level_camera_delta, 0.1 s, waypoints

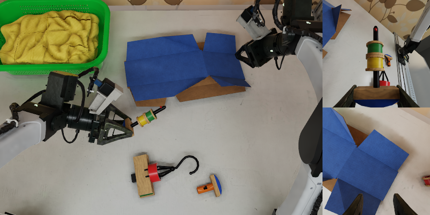R 233 717 483, -44 81 39, 76 11 64, 45. L -92 701 249, 94 33 -8, 14 -59 -80, 57. Camera 834, -1 92 40, 100 1 0

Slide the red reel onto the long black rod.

R529515514503489488501 L500500500500500499459
